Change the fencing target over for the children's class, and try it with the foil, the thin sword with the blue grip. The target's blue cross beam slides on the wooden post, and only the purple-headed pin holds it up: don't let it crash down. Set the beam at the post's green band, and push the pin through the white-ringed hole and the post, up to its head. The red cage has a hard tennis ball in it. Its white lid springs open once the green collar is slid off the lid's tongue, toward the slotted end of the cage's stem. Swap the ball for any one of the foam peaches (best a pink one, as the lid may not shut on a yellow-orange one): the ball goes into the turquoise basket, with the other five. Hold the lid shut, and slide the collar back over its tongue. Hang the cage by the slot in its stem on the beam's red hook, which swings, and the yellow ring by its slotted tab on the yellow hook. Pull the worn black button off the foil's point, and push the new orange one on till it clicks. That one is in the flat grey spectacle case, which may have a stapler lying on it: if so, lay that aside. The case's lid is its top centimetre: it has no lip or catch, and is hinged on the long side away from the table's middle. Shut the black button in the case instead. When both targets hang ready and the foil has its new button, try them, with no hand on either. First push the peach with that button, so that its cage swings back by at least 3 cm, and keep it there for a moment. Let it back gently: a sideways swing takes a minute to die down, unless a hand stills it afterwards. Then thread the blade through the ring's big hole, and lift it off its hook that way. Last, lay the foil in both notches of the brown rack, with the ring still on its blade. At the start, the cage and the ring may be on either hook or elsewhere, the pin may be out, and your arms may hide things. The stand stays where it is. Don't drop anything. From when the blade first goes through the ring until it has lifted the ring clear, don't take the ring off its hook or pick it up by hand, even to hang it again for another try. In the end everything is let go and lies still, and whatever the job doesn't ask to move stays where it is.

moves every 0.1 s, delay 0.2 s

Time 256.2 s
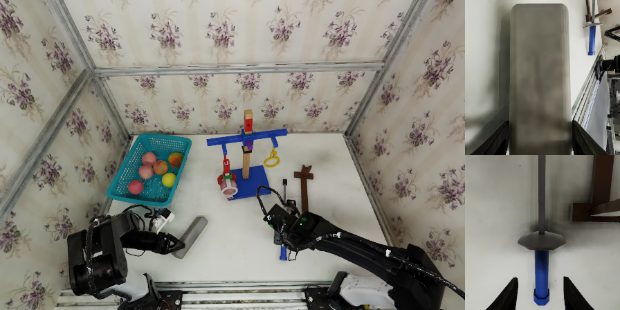C551 R549713323503595531599501487045 L454719318582557507555424467062

L501498500
hold
hold
hold
hold
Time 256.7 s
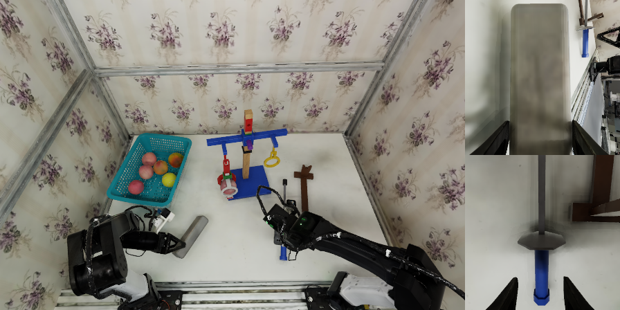C551 R549713323503595531599501487045 L455718317584554507553422468062

L498502501500500502531
L497504502500499502531
L495506503502499509519
L493508504504498515500
L493509504507498522500
L493512500508498527500
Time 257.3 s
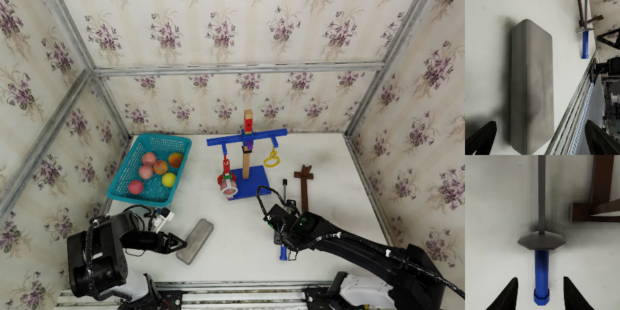C551 R549713323503595531599501487045 L455717319583555510555423467092

L492515498507497530500
L488515500508495531500
L486515503508493531500
L484515505509492532500
L485513506510492530500
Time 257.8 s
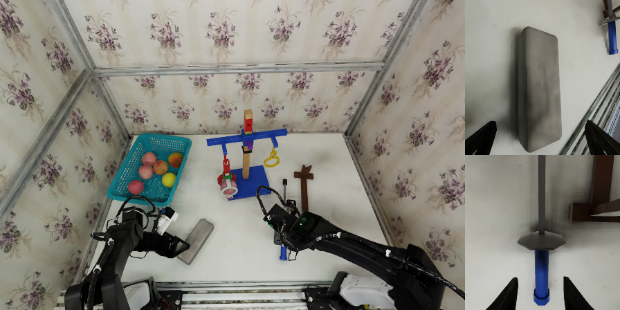C551 R549713323503595531599501487045 L455715318566573521572448455092

L486511507511491528500
L491508507510494521500
L497506506509497515500
L495506508506496511500
L493506510505495508500
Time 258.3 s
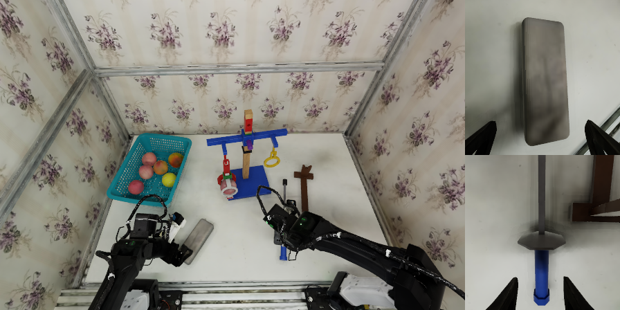C551 R549713323503595531599501487045 L456716315545584531581475447092

L490506512504494507500
L490506512504494506500
L491505512504495505500
L492505512504496505500
L493503511504497504500
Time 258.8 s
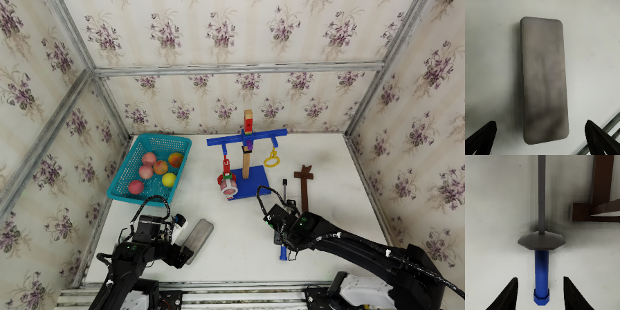C551 R549713323503595531599501487045 L457716315542585532582480447092

L495502509504497503500
L497501506503498502500
L499500503
L500499502
hold
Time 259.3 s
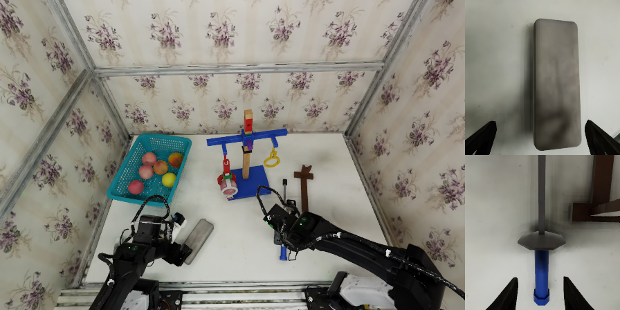C551 R549713323503595531599501487045 L455718317537585537585485450092

hold
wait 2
L499505503501503500500
L496512506502504499500
L492511504500504499500
L490506501498504499500
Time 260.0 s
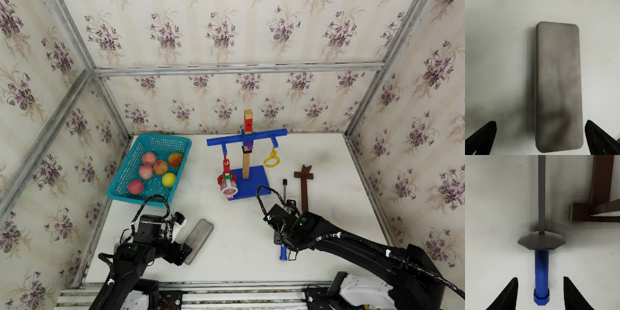C551 R549713323503595531599501487045 L455718318537585538585486450092

L491494503499504499500
L492487504500505499500
L492481507501504498500
L492480509502504498500
L491482508501504498500
